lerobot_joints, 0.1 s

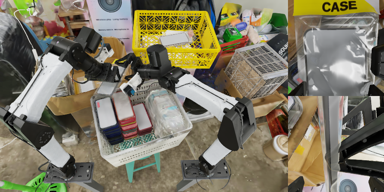R joints 39 91 79 -9 -26 -105, 335 53 995, 38 87 -32, 5 33 94, 94. L joints -29 95 113 -83 13 -13, 297 102 985, 26 -40 -88, -37 -88 29, 83. Camera -170 -26 1528, 57 -1 -82, -2 -100 0
{"right_j1.pos": 38.6, "right_j2.pos": 91.3, "right_j3.pos": 79.1, "right_j4.pos": -9.2, "right_j5.pos": -25.9, "right_j6.pos": -104.9, "right_grip.pos": 99, "left_j1.pos": -28.6, "left_j2.pos": 95.1, "left_j3.pos": 113.4, "left_j4.pos": -82.9, "left_j5.pos": 13.5, "left_j6.pos": -12.8, "left_grip.pos": 88}

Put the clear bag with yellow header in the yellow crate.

{"right_j1.pos": 38.6, "right_j2.pos": 91.4, "right_j3.pos": 79.2, "right_j4.pos": -9.3, "right_j5.pos": -25.9, "right_j6.pos": -104.9, "right_grip.pos": 96, "left_j1.pos": -28.6, "left_j2.pos": 95.1, "left_j3.pos": 113.4, "left_j4.pos": -82.9, "left_j5.pos": 13.5, "left_j6.pos": -12.8, "left_grip.pos": 77}
